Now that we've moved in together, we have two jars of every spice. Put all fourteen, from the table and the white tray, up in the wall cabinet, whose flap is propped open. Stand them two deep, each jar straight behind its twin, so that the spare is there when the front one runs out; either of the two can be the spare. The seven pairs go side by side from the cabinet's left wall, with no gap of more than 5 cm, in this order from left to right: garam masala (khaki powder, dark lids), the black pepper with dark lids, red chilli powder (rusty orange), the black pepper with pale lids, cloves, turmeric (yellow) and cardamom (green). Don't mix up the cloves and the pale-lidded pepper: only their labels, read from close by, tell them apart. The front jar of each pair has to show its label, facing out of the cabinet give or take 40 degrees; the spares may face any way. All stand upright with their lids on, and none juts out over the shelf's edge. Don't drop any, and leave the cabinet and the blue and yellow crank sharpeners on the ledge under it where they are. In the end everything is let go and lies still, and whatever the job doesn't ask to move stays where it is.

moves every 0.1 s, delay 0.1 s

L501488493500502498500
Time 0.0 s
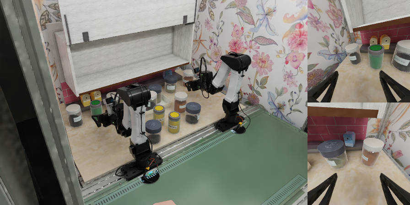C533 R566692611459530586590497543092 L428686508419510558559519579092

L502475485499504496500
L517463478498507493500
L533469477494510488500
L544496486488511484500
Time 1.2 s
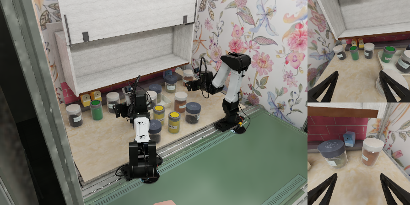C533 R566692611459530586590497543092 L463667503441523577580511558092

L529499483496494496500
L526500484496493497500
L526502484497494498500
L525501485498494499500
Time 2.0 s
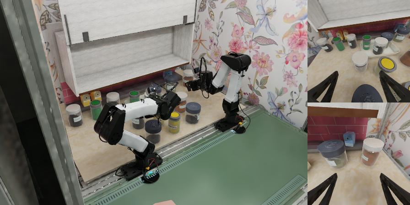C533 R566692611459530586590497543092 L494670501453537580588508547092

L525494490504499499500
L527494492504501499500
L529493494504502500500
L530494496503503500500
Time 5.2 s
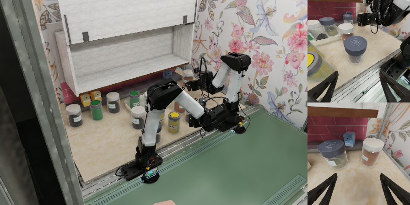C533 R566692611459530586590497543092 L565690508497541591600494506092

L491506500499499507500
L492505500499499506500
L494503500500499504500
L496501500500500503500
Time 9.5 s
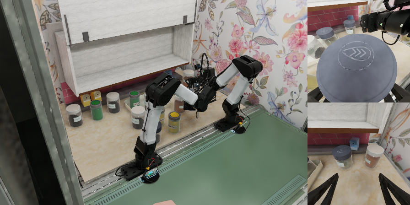C533 R565681604454528584587498549087 L557683537492545589600501509084

R498502463490494494500 L454463498501492502490
R499505464490495494500 L454470497500493502490
R499505464490496494500 L453477496499493503490
R497501464491497495500 L452480496499494503490
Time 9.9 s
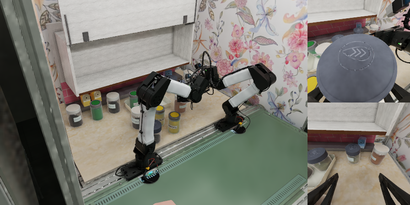C533 R563678592447533578582498557087 L546671538486543589599498517084

R496498464493497496500 L450481495499494503490
R497498465494498496500 L451482495499495503490
R498500467494498495500 L453483495499496503490
R498501467495499496500 L453485495499496503490
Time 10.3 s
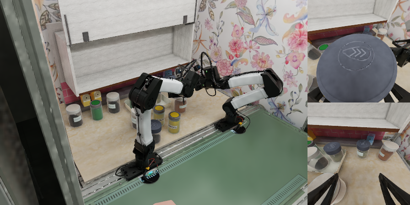C533 R559676578441539571576499565087 L532665539479543588597498524084

R499501468496500497500 L453486495499497503490
R499501468497500497500 L453488495499497503490
R500500470498500498500 L454488495499497502490
R499499471498500499500 L455488495500497502490
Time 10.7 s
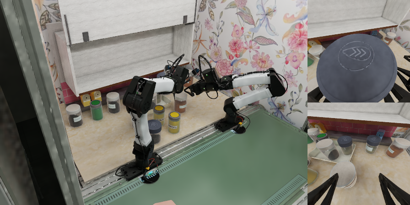C533 R556677565436544563570498572087 L517660540474543587596499529084

R499498471499500500500 L456489495500498502490
R499499470499500500500 L456490495499498502490
R500500471499500501500 L457490496500498502490
R500501472500501501500 L459490496500498501490
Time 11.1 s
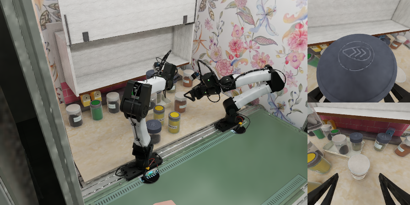C533 R553678551431546556562499578087 L502656540469543585594499535084

R501501473500500501500 L459491495500499501490
R501500472500499502500 L459490496500499501490
R502499474500499503500 L460490496500499501490
R502499473500498503500 L461490497500500501490
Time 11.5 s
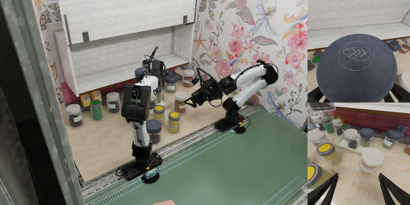C533 R552681538427548549555499584087 L487654541464543583592500540084

R502500473500498503500 L462489497501500501490
R502500473501497503500 L463485498502500501490
R503500474501497504500 L464481499503500501490
R504499474501496505500 L464478500504500501490
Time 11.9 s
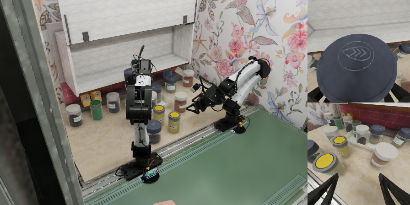C533 R553684526422548540545499589087 L472654540460546579590502544084

R504498474500496505500 L464475502505500501490
R504499474500495505500 L464477503505501501490
R504499476500495505500 L467481505504501501490
R503498479501496505500 L472484506504502501490
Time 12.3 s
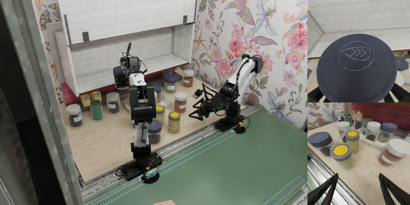C533 R554687515418549532535498594087 L458651539456545578587501549084

R502496483500497505500 L478483506504502501490
R500495491500500505500 L489482505505503501490
R499493493499500505500 L491481505505502502490
R499493494500500505500 L491481504505502502490
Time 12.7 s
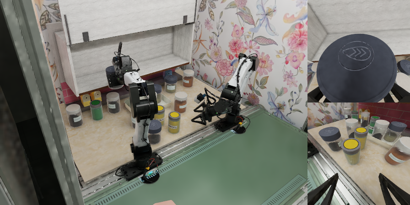C533 R556689509416548526528498596087 L450651540456546577587501550084

R500494492500500505500 L489482504505501502490
R500494493501500505500 L489483503505500502490
R499494495500500505500 L492484502505501502490
R499493496500500505500 L492483503505501502490
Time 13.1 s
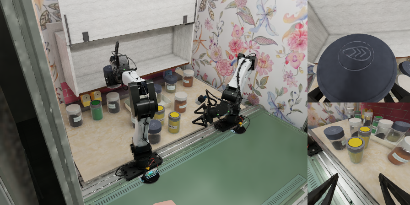C533 R557690506415548523525498597087 L446650540455546577587501550084

R499493496500500505500 L492482503505501502490
R500495496501500504500 L491481503506500502490
R500495499502501504500 L495482503505501502490
R499495502502502504500 L497484502505501502490
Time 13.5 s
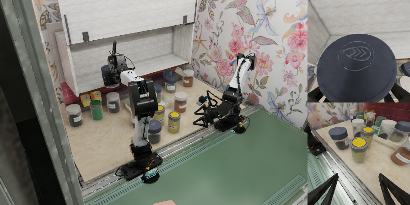C533 R557690503414547520523500597087 L443649540455546576586501550084

R499494503501503504500 L499484503505501502490
R499494504501503504500 L500485502505501502490
R499494504502503503500 L500485502505501502490
R499494504502502503500 L500484502505501502490
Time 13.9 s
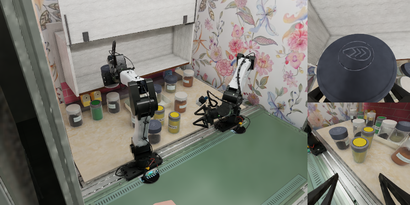C533 R557690503414547520523500597087 L443649541455546577587501550084

R499495503502502503500 L499485502505500502490
R500496502 L499487501504500502490
R500497501 L500490500503500501490
L500494499
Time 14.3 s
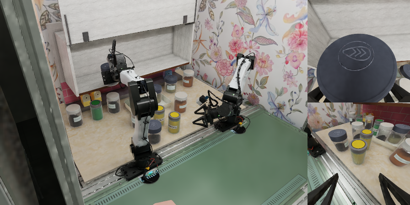C533 R556688504413544522524499597087 L443647542455543578587501550084

L500496498
L500497498
L501497498
L501498499
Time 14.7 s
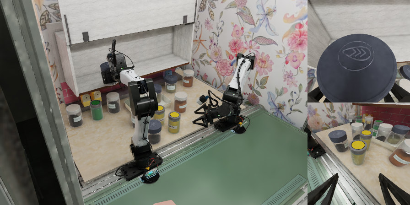C533 R556688504413543523525499597087 L443646542455543578587500550084

hold
hold
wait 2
R491505502 L493501513
R482509504 L486501526
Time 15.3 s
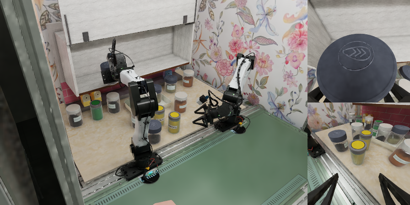C533 R556688504413543523525499597087 L443645541455542579587500550084

R475513506 L480503536
R474518504500497498500 L477511540
R472517499499495499500 L478516540
R472514496498494500500 L479515538
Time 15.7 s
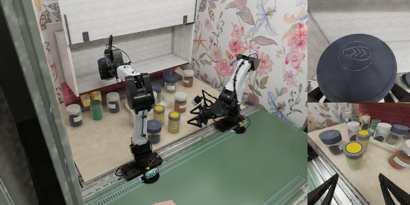C533 R549692508415544528530497595087 L437644552455541579587500550084

R471513496497494501500 L479514539
R471511496496493502500 L478514540
R472510497496494502500 L478514538
R472509497496494503500 L479517538
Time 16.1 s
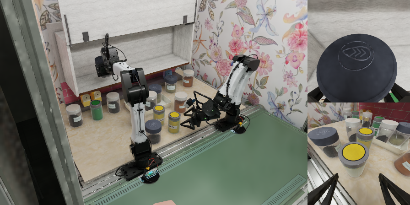C533 R541696510415545528530496595087 L430645564455541579587500550084

R470507496496494503500 L479520537
R470506497496494504500 L480522537
R470503496496494504500 L480525535497500499490
R474498494496494505500 L484525528496500499490
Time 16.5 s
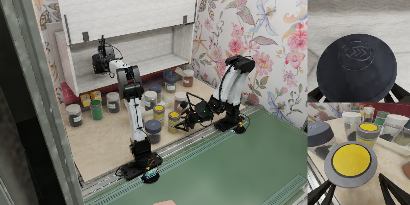C533 R534702512416547528530496595087 L423647575454540580587499550084

R478496494496494505500 L487525522496500499490
R485494493497494505500 L493528512495500499490
R490495494497495504500 L496532506495500498490
R493495494497496503500 L497532503495500498490
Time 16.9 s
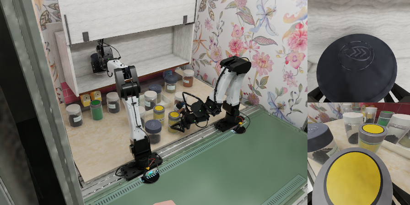C533 R529703512415546526528497596087 L420649582454539580587500550084

R494496495498496503500 L497533502495500498490
R495496496498497502461 L498533502495500498514
R495497496498497502461 L498534501495500498509
R497498497498497502480 L498531502495500498508
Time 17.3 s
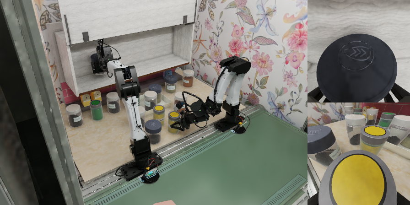C533 R528702511414545524527499596068 L419649582454538580587500550087

R497498497498498502481 L499534500493500497500
R498498498499499502481 L499536499492500497500
R499498499499500501481 L499537499491500497500
R503491498 L506528491493500497500
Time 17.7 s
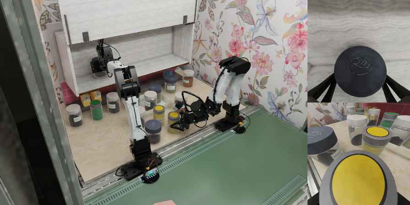C533 R527702510413545522525499597068 L419649582454536581587500550091

R506485497499500502490 L513515484495500498500
R506471498 L520502473
R505460499 L525479467
R504457506500502501490 L523464460507501503500
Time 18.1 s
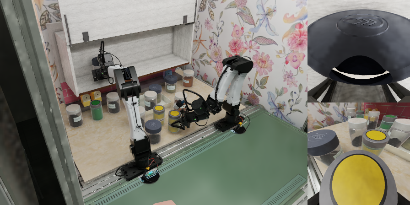C533 R528698510413544521524500597068 L422663577456547576587501550091

R503458513500503499490 L520463459508503504500
R506464522501505497490 L521476460507506503500
R509468529502506496490 L521488462505509502500
R511471529503506496490 L520494462504510502500
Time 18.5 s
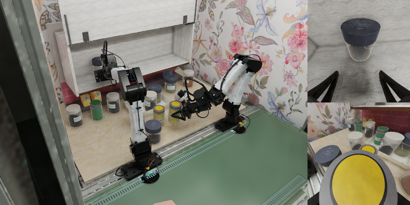C533 R529685514412542522526503596068 L429657564457543579588500547091

R510471531503506497490 L520496463505511502500
R509470533502507498490 L522494464506513503500
R508470535502507499490 L523494466506514503500
R508470536501507499490 L523496468506515503500
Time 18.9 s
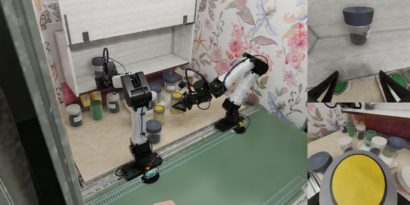C533 R531677524415544530534501594068 L434661550465543583592500539091

R507470536501507500490 L523498469506516503500
R506471535501506500490 L524501469506516503500
R505470535501506501490 L524503470505517503500
R505470536501506501490 L525503471505518503500
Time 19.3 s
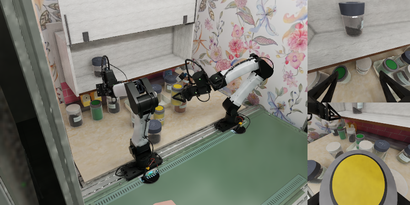C533 R533671537419545538543501590068 L439665539475540588596499528091

R504470535501506501490 L525503473505518502500
R504469536501506502490 L525506473505518502500
R504468536501505502490 L527507473506518502500
R503469536501505502490 L527508473505518502500
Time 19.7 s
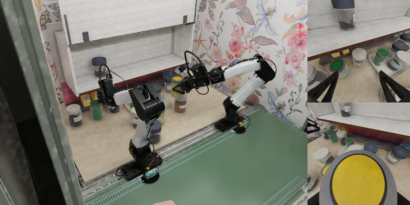C533 R534666551424546546552500586068 L444669529487538592599499515091

R502470536502505502490 L528509474505519502500
R501471535502505502490 L528509476505519502500
R501473535502505502490 L528511476505519501500
R501472537502505502490 L529513477505519501500
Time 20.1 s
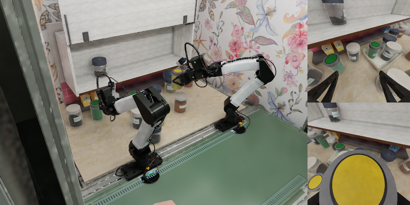C533 R535660564429546552559500581068 L449674520499535594600499501091

R501470538502506503490 L530514477505519500500
R500470537502506503490 L531516477504519500500
R500470537502506503490 L531518479504519499500
R500470538502506503490 L532519480504519499500
